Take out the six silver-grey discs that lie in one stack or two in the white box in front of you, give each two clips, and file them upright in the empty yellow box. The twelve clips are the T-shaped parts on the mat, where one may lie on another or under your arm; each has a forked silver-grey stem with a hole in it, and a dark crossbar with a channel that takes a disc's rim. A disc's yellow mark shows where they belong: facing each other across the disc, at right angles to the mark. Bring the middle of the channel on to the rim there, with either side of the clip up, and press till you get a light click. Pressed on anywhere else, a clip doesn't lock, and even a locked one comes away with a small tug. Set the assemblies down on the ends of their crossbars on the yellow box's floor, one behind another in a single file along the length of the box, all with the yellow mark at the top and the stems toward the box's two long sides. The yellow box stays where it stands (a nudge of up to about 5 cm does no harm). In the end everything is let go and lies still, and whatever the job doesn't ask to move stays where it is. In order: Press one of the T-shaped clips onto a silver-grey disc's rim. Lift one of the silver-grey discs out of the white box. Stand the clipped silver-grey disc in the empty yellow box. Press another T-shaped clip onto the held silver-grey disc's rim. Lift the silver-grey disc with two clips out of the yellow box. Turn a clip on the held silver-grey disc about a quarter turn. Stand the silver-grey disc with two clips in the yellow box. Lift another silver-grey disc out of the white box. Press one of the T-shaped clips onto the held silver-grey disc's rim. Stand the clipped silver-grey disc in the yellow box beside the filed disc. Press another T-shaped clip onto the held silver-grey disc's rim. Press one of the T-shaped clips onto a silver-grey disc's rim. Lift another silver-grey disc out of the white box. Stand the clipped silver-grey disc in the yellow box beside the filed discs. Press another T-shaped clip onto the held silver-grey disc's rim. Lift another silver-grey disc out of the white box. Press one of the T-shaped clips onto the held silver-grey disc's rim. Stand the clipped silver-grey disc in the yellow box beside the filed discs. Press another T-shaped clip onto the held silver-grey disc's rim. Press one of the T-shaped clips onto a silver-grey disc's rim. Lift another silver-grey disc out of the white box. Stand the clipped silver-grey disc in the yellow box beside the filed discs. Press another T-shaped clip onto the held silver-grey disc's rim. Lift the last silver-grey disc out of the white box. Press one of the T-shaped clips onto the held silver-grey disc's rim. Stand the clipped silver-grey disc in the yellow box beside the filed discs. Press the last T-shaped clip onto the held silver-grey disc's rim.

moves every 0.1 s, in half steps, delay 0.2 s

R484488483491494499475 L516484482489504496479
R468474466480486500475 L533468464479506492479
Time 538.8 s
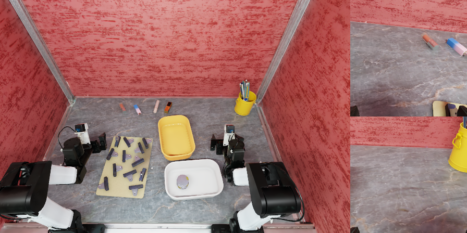C551 R559698382500533595600497501091 L407699381500531595599487504091

R447450442466478497486 L557438441464510487488
R425438426455468497500 L572422425452514486500
R415462404436464493500 L575444400430512489500
R419500378416464486500 L571486372407508492500
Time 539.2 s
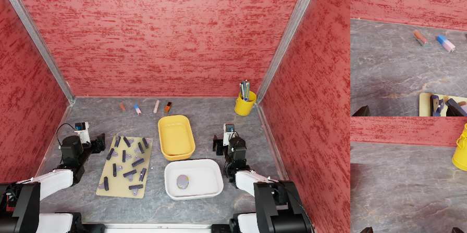C551 R555690377495538593600497506066 L412690376506536593599483500070

R425520365407464481500 L567506356400504501500
R429512361410464478500 L558498351404500511500
R435490363418464476500 L549470355417498520500
R438474366426466475500 L538454364428494529500
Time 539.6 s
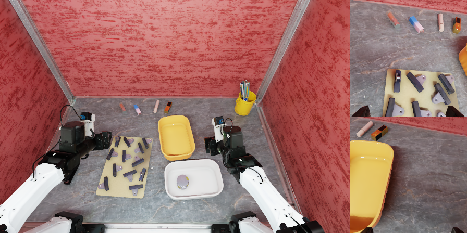C551 R540679365481561577596497526066 L428676364517561577598478496070

R442470381435468476500 L534454381438494533500
R447468392441472475500 L530454392448496535500
R465476417456482480500 L513466418462494529500
R478480440470488485500 L503474440475494524500
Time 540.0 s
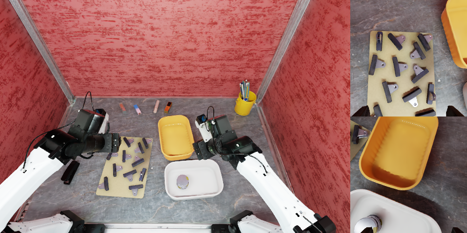C551 R526670350475582551589499546066 L442664348515582555599486495070

R499496457480496489500 L483490461486492517500
R506500473486500493500 L479496476492492512500
R506500484491502495500 L479498487495494509500
R504496489 L485496491499496507500
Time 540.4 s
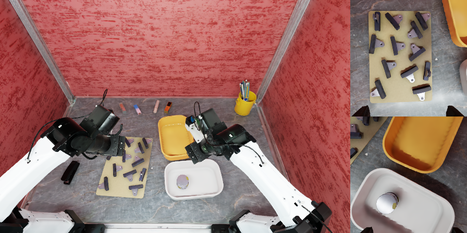C551 R522667342476590537584500554066 L446660340507589544600495496070

R501494493 L489494494500496504500
R500492496 L490492498
R500494496 L493492499
L496494500
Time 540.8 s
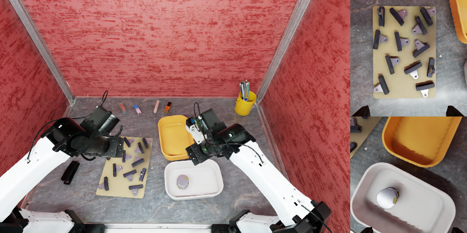C551 R522667341477591535585500553066 L444660339505590543600496497070

hold
hold
hold
hold
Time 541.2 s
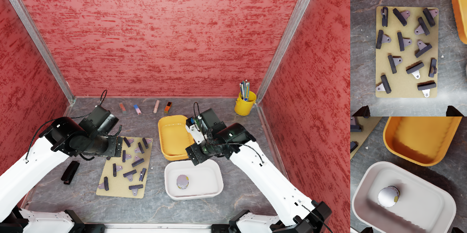C551 R522666341478591535585501553066 L444659339503590544600497498070

hold
R495514498496502500500 L510522502496522506505
R490528491491504499500 L517544504490542513505
R483550486486508497500 L528578505482574519500
R480570478481512495500 L539606505475600522500
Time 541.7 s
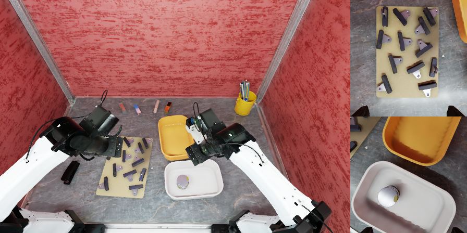C551 R522667341478591534585501553066 L444660339503590543600499495073

R479584476475516493500 L552616510479624518500
R480584478475520493500 L565614514482640510500
R480582483479522492500 L572608515489644496500
R481580480482522493500 L574604516493642488500
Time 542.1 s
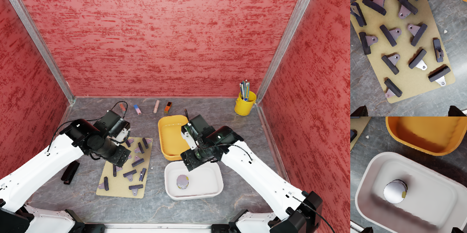C551 R518676337482595525587503549066 L447675340507596528587507452074

R481580480481522491500 L567606515497638484500
R482582479482520488500 L564606512500636480500
R484578478484518487500 L553602508501622478500
R487576475484514487500 L543598503501610476500
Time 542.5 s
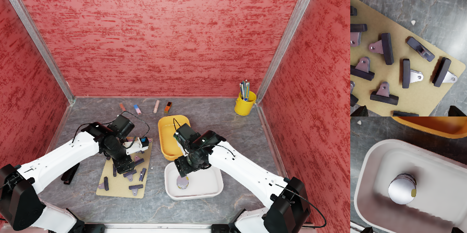C551 R514687334489598516591504541066 L455693343519598510541501409074

R494558481489512489500 L532572499499582478500
R500544485492510491500 L524552496498560481500
R505530491495506493500 L519526494499538483500
R509522492496504495500 L513514490498522486500
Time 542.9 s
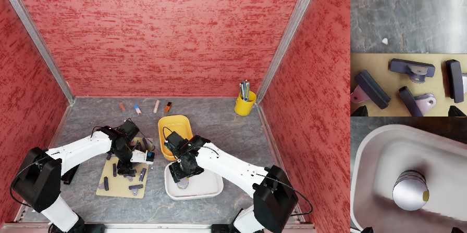C551 R511696331495599510593501536066 L460708346526597497494498400074

R512518493496502495500 L507508486495512489500
R514518492495502493500 L504508485492508491500
R514516492495502493500 L504508483492506491500
R514516492495502493500 L504508483492504492500
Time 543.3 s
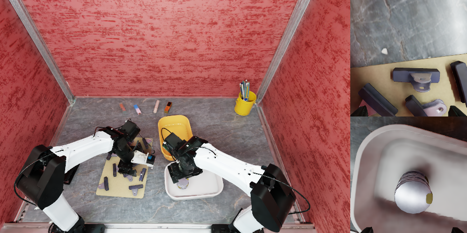C551 R510697331495599509594501535066 L461709347528596496483501401074

R512514493498500494500 L502508484493502494500
R509510496 L502504490494502496500
R506504498 L503500497
hold
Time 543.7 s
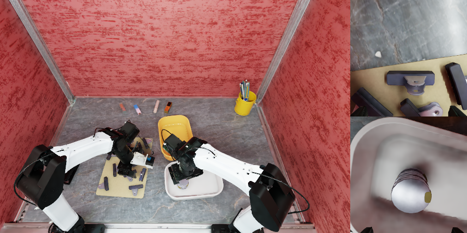C551 R511699330497600508594500534066 L461710345531595493481499402074

hold
hold
hold
R498516505500502500500 L504516498
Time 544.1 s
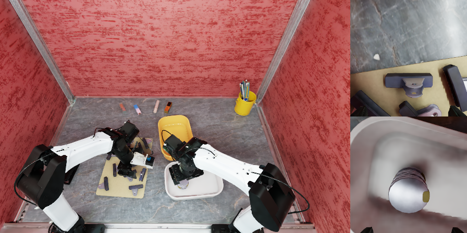C551 R512700330498600508594499534066 L462710345532594492481498402074

R498532510 L511532495
R495546513 L515546494
R494550516501504502500 L515552494
R488540518 L517542499504500498500
R486530517504502505500 L518530507506500498500
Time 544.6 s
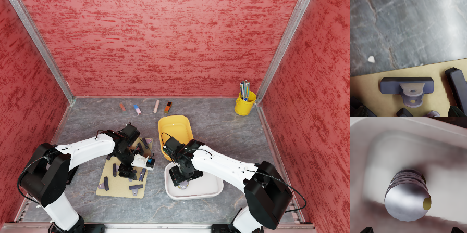C551 R512705330500600507594498534066 L462715344531594491481497402074

R487520514502502506500 L517522508506498498500
R491516510 L513520505
R496508506 L509518501
R498504505 L506514498
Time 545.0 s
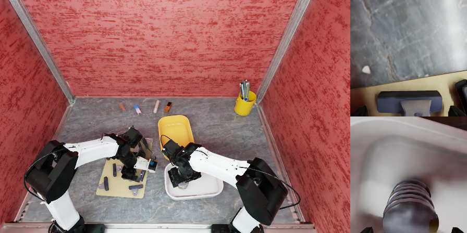C551 R511710331499600508594499534066 L464720344532594491480498402074

R497502503 L504510498
R497502503 L503508497
L502506495
L502506495
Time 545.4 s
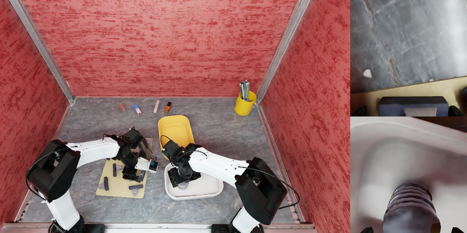C551 R510710331498600508594499534066 L465721345533594492480499402074

L501506493
L500504496
L499504498
hold
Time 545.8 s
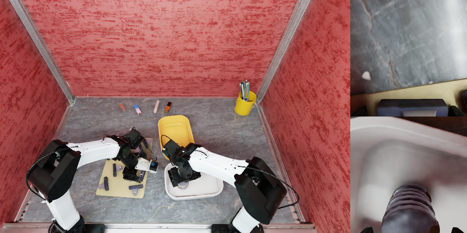C551 R510711332498600508594499533066 L465722344533594492481499402074

hold
R500500500500500500477 L498500501499500503460
R500500500500500500477 L498500501499502503460
R500500500500500500488 L498500501501502502460
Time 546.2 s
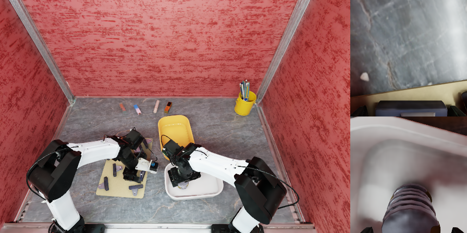C551 R510711332498600508594499533061 L465722344533594492481498402066

L499498503501502502460
L499498503501500502460
hold
hold
